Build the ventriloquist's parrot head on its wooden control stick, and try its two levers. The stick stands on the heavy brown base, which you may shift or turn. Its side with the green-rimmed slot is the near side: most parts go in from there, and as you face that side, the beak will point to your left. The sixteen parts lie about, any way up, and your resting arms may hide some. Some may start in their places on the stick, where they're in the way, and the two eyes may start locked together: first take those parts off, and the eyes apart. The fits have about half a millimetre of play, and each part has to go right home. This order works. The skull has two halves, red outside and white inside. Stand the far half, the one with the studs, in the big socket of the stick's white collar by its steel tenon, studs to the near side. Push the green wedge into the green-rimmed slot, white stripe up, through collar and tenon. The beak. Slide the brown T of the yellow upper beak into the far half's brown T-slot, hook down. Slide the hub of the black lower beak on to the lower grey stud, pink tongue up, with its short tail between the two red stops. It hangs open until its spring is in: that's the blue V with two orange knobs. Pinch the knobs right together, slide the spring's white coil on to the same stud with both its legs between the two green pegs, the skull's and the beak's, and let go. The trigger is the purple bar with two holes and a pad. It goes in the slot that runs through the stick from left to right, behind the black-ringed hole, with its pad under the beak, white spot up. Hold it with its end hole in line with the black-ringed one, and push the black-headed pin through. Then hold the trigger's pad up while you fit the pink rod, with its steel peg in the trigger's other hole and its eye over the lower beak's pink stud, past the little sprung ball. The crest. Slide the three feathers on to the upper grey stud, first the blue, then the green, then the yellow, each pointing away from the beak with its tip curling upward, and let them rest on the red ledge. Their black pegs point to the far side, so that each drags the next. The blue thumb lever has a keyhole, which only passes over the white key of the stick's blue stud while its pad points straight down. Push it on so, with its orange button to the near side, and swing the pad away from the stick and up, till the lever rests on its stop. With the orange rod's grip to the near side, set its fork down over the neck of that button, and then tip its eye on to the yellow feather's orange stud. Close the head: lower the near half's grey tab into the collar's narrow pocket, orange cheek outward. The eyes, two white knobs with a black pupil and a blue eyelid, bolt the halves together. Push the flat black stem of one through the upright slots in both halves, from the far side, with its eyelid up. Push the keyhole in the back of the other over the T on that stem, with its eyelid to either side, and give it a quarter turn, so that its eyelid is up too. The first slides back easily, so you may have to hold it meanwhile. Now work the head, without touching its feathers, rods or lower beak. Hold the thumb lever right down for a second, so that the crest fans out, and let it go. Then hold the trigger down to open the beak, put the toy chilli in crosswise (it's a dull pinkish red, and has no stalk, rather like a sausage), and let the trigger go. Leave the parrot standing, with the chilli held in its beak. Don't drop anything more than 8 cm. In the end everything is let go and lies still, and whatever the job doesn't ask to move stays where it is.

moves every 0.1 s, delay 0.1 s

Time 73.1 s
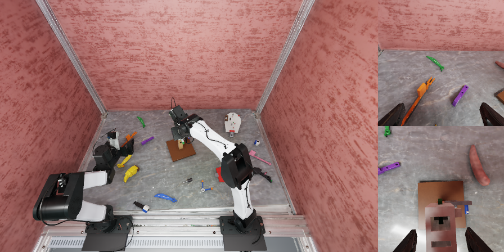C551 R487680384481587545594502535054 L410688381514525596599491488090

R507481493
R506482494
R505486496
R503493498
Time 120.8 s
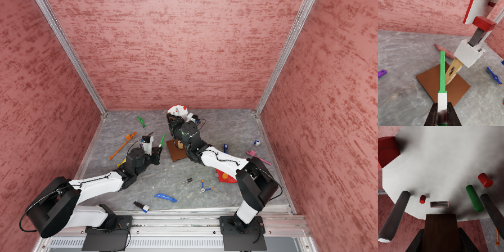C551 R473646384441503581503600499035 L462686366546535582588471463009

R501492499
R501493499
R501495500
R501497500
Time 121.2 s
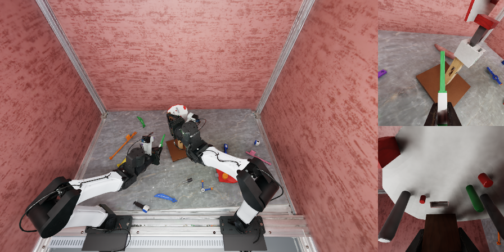C551 R474645384441502581502600500035 L462686366546535582588471463009

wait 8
R501499502500500501490
R503500503501500503490
R503501503
R502504502
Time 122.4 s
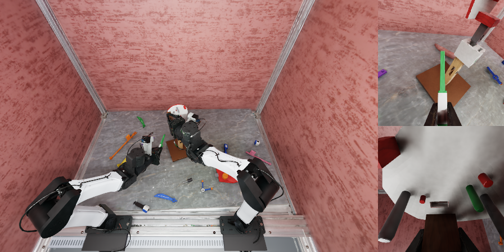C551 R474644383441500580500600500035 L462686366546535582588471463009

R500507502
R500508502
R500508502
R500509502
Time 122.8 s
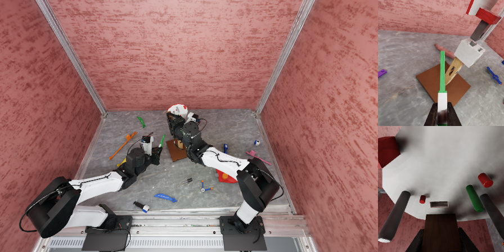C551 R474643383440498580498600502035 L462686366546535582588471463009

R500510502
R500509502
R500509502
R500507503
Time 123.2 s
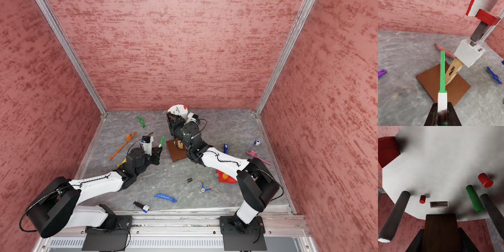C551 R474643383440498580498600502035 L462686366546535582588471463009

R500507503
R500505503
R500505503
R500505502
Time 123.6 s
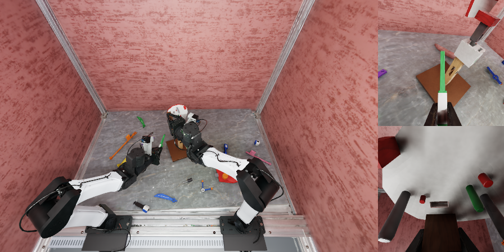C551 R474644383440498580498600501035 L462686366546535582588471463009

R500504502
R500502501
hold
hold
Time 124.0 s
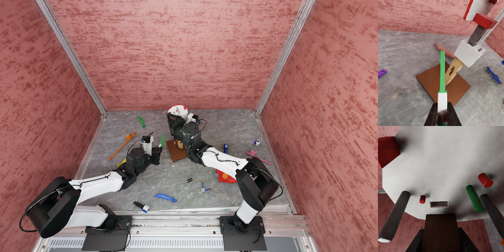C551 R474645384440499580499600501035 L462686366546535582588471463009

hold
R499501498
R498502497
R498502497
R498501498
R498500498
R498501498
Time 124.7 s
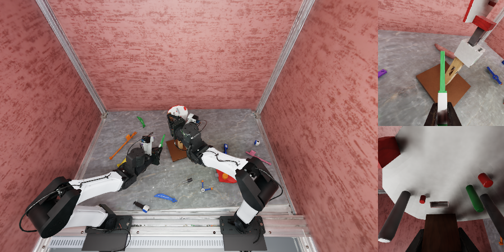C551 R474646384440499580499600500035 L462686366546535582588471463009

R498501499
R498501499
R499501499
R499500498
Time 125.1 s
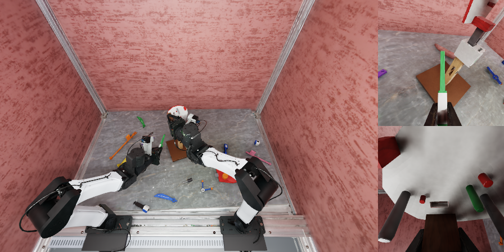C551 R474646384440499580499600500034 L462686366546535582588471463009

R499500497
R498499497
R499499498
R499499499
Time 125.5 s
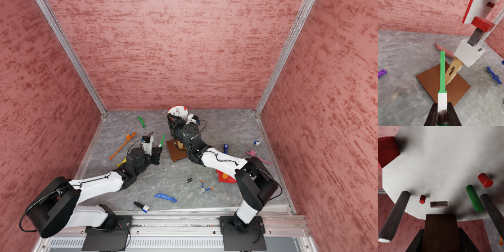C551 R474646384440499580499600501034 L462686366546535582588471463009

hold
R499500499
R500501499
hold
R500502499
R500503499
R499503499
R499503499
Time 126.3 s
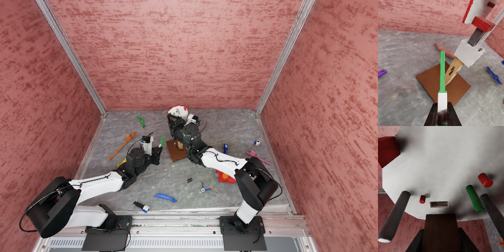C551 R474646383440498580499600501034 L462686366546535582588471463009

R499503499
R499503499
R499503499
R499503499
R499502500
hold
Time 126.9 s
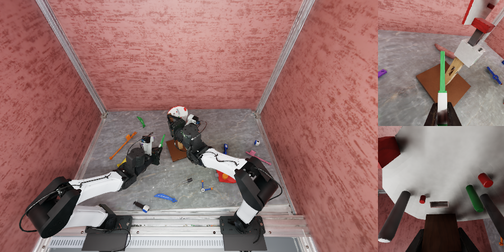C551 R474647383440498580499600501034 L462686366546535582588471463009

hold
R499503501
R499505501
R499508501
R500508500
R500505500
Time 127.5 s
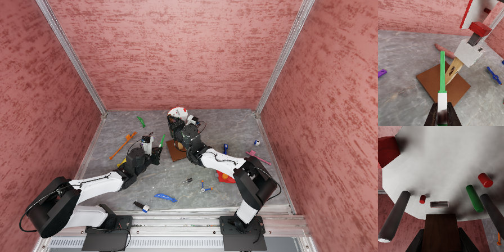C551 R474649384440500580500600500034 L462686366546535582588471463009

R500504500
R500506500
R500504500
R500505500
